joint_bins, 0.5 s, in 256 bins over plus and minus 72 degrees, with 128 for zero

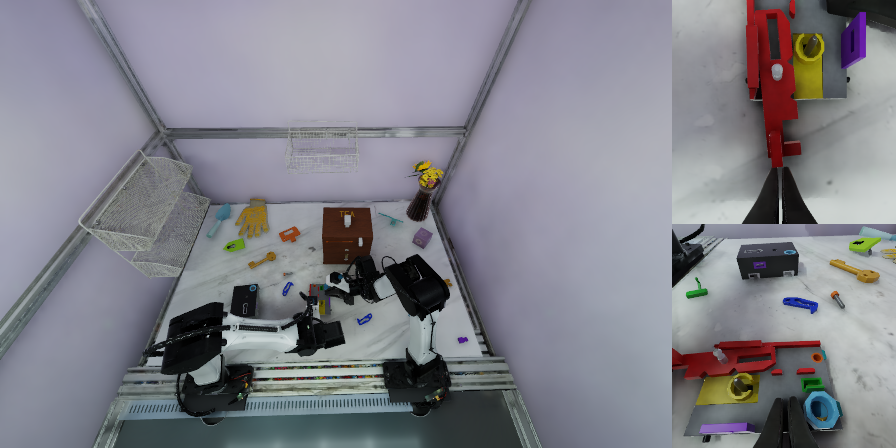R joints 24 112 37 27 -55 -43, 268 -32 24, 2 91 -42, 100 -2 0, 3. L joints -77 100 56 -40 -24 -77, 131 15 32, 41 -2 -91, 0 -100 2, 2. Camera -109 -49 904, 63 -2 -78, -3 -100 0

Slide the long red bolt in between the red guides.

128 128 128 128 128 128 7 130 128 129 128 128 130 5
